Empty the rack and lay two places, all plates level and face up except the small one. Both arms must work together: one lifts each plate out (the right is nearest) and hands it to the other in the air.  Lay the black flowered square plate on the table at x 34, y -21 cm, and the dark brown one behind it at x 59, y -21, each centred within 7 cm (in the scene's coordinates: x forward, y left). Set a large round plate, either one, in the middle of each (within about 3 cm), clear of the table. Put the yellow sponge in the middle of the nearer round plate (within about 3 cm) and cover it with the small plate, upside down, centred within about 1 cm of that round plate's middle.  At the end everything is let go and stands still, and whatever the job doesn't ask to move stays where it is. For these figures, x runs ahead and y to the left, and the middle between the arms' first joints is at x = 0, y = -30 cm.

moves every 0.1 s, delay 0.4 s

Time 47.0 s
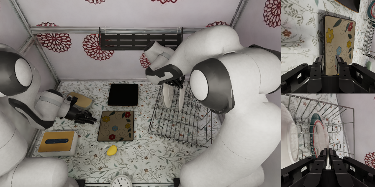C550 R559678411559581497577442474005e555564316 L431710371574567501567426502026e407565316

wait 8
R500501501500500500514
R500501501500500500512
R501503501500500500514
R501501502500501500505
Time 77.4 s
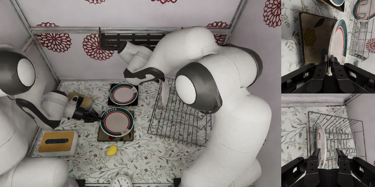C550 R530674420561578514578444472032e547567320 L444707371583556501556417501005e408566318

R503503500 L500503500
R505507500 L500505500
R511514501 L500512500
R515519501501499499500 L501517502
R515521501 L501517503
R512519501 L502514503
R507511502500499500494 L501505502501500501514
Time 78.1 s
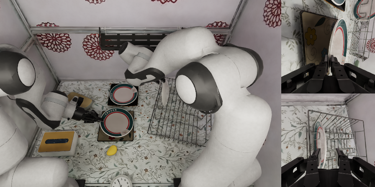C550 R531676419560579513578444473032e547567320 L444708370583556500556417501005e408566319

R505506502500499499494 L501501501501500502500
R502503501500500498480 L501498501500500504512
R501502501500501497484 L500498499499499506500
R500501501500501497477 L498499499500500506508
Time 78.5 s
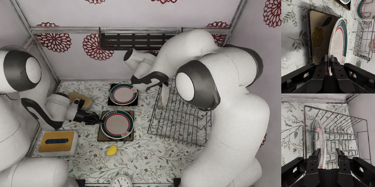C550 R537683419561578514578444473032e547568322 L444713371583556500556417501005e408569324

R500501502500501498487 L494499499500500505509
R501500502500501499490 L486500499499500505507
L482499499500500505500
R501500501500500499495 L488499499
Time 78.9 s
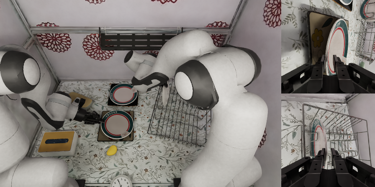C550 R538685419563577514577442474012e547569323 L444712371580560501560420501018e409567321

R501500500500500500495 L492497498
L494495498499501501500
L492492500
L493493499500500501500
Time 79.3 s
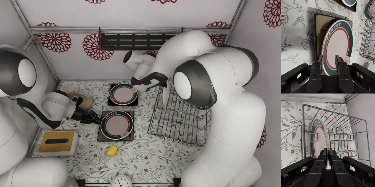C550 R537685419563576514576441473005e547570324 L439711371576565501565424501027e408566318

L495497498
L497497499
L497495500
L497494499
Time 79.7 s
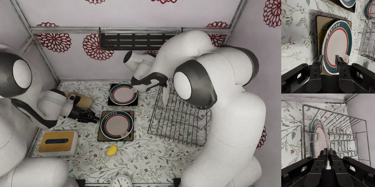C550 R538685419563576514576441473005e547570324 L436708371575566501566425501027e408564314

L497496499
hold
hold
L500502499
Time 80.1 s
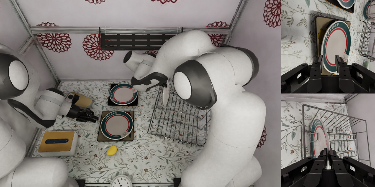C550 R538685419563576514576441473005e547570324 L435706371575566501566425501027e407563312

L500502500
L500502500
hold
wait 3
R499497500500500499495 L501496499499501502500
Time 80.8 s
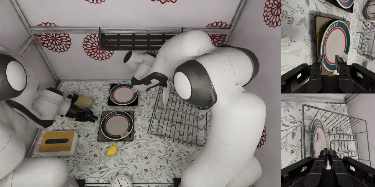C550 R538685419563576514576441473005e547570324 L434705371575566501566425501027e407562310

R498493500500500498495 L502490499
R497482501499500496495 L509487497497503506500
R497472502499500495495 L513488492496505510500
R497463502500500497495 L518496491494507514510
R498462500 L517500491494506513510
R499469500 L511503493495505510507
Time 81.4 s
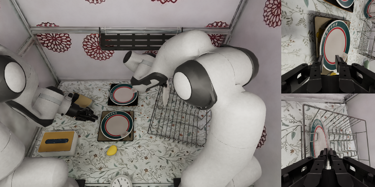C550 R537684419564575514576440474005e547569323 L435703371573568499569427501027e408561308

R501470499500501500495 L510502494496505509506
R501469498500501501495 L512501494495505511506
R502466497500501502495 L514501494495505511506
R507466494501503505495 L514501493496505511505
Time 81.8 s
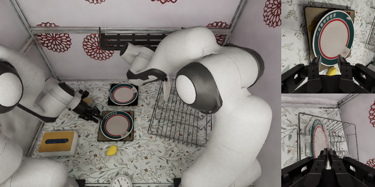C550 R537670420567573514574438474005e547567319 L442702367559580487580440499036e412559302

R511469491502505508495 L512502492495506512505
R512473491502504508495 L512502493496506511500
R509477491500507510495 L515505486496506512508
R507483491498511512495 L513510475495508515508
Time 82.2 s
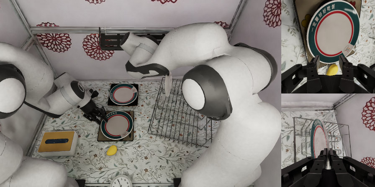C550 R538658419565575513575440472005e550563313 L447702365545586477588453496043e415559302

R505489497498507508495 L509507481497505511506
R504491500499505505495 L509506484499504508510
R499496497498508506495 L503509477499505508510
R501495498496510508495 L509512468498507512508
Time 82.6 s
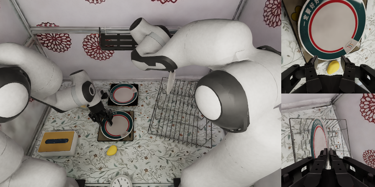C550 R542649414554584507579452463005e554560305 L453704359527591467594468489052e418560302

R504492501496509508495 L512510473499506510509
R501494500497507507495 L506508481499505508509
R499495499498506505495 L502507484499503507507
R500495499498505504495 L504505485500503506500
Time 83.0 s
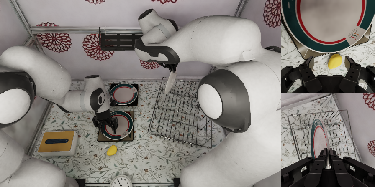C550 R544647413545589499580459455005e556560304 L457708349510592463597482482065e421560302

R500496500498504503495 L504504488500503505500
R499497501 L501502494
R499496500499503503495 L500503496499501502500
R500495499498505504495 L501502495
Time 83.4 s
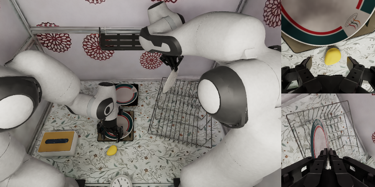C550 R545645412536593491578465448005e556560306 L460711341497592461597493475074e424561302

R502494500498505505495 L502502493500501503500
R501495500498504504495 L502502493500501503500
R499496499498505504495 L501502493500502503500
R499496500499503502495 L500502496
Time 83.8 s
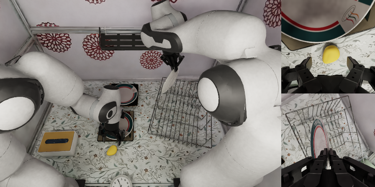C550 R545645412531594487577467445005e557560307 L461712338492592461596496472074e425561302

R500495501499503503495
R500496500498505504495
R501496500498504503495
R500496502
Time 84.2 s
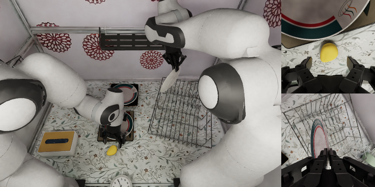C550 R546644411525595483575470441005e557560308 L462713335489591461596499470074e426561303

R496497500
R497497500
R500497500
R500497500
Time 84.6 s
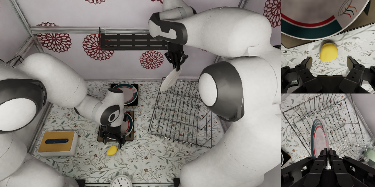C550 R547643412520596480573472437005e558561309 L462713335488591461595500470074e426561303

R500498500
hold
hold
hold
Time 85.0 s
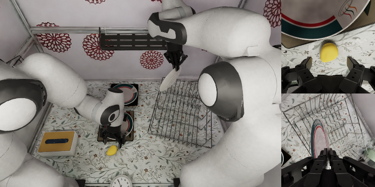C550 R546643411520596480573472438005e558561309 L462713335488591461595500470074e426561303

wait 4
L500503499
L499507499
L499511498
L499513498
L499511497
L499508498
L500505499
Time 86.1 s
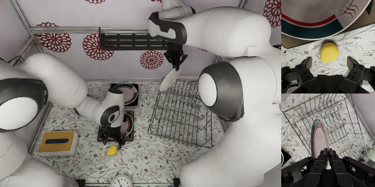C550 R546643411520596480573472438005e558561309 L462715335488591461595500470074e427562304

L500505499500500500490
L500506498500500500490
L500508497500500500492
L500505499501500500483
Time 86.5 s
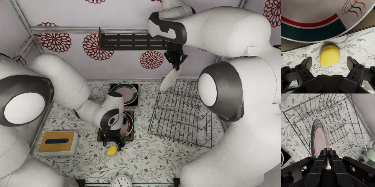C550 R546643411520596480573472438005e558561309 L461719333488591461595500470074e428563307

L500502500501500500483
L500500501500500500469
L500500500500500500478
L500500500500500500469
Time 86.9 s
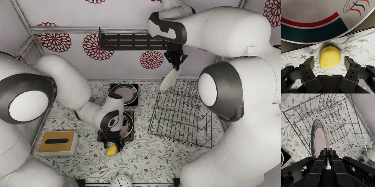C550 R546643411520596480573472438005e558561309 L461721332488591461595500470063e429564309

L500501500500500500477
L500501500500500500464
L500501500500500500464
L500501500500500500464
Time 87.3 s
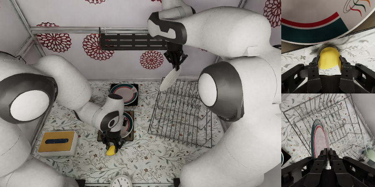C550 R546643411520596480573472438005e558561309 L461721332488591461595500470037e429564309

hold
hold
hold
hold
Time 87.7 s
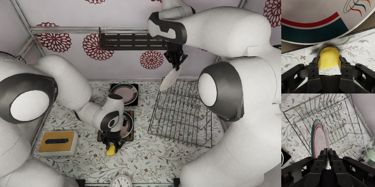C550 R546643411520596480573472438005e558561309 L461721332487591461595500470037e429564309

hold
R499500499501503500495 L501492503
R498500498501506501495 L502484506
R496500496501510501495 L503475516500499500490
R495500495501513501495 L504473523500497500490
R495500495501510501495 L502480521
R495500495501510501495 L501489523499497500490
R496500495501512501495 L502495528499496500490
R495501495501512501495 L502495536499495500490
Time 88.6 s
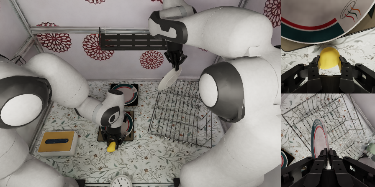C550 R546642411518596479567473431005e558561308 L462716336488591461596500471037e427562306

R497500496501507501495 L501497521
R497500496501507501495 L501497519500497500490
R496500496502511501495 L502498525500495500490
R495501496502512501495 L502498538500494500490
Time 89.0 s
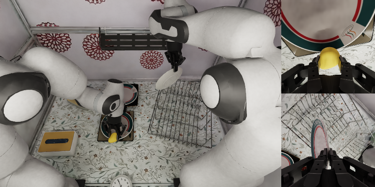C550 R544642409513597478552474419005e559560307 L463710349491591460597500477037e426563308

R497501497501507501495 L501500525499497501490
R495501496501511501495 L502504519499498501490
R494500494502518501495 L503508522500496500490
R493500492502519501495 L501516521500497500490
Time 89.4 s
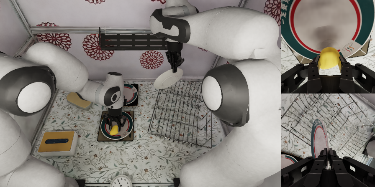C550 R543642407510597478540476412005e559560305 L464710360494592460599500484037e427565313

R493499492502519501495 L500521510
R492501493502519501495 L502515498
R493501494503519502495 L502506500
R494500494502518502495
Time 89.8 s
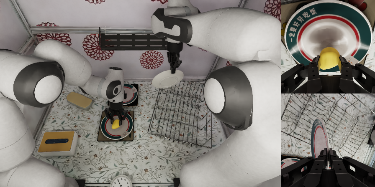C550 R541642405506597478525477406005e559559303 L465711368495591460599500488037e428569320

R494499495501519502495
R495499499499519502495 L500499501500499500514
R496499502498518503495 L500499501500499500513
R497498505497518504495 L500492500500500499528
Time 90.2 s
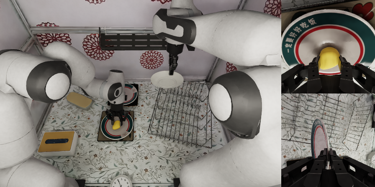C550 R538641402498598481493480402005e560558298 L465718371495591459599501488037e429573325

R497498506497519504495 L500485499500500499523
R497498505497516503495 L500478498500500500515
R498498503497512503495 L500479498499500500507
R497498503498509503495 L501484498
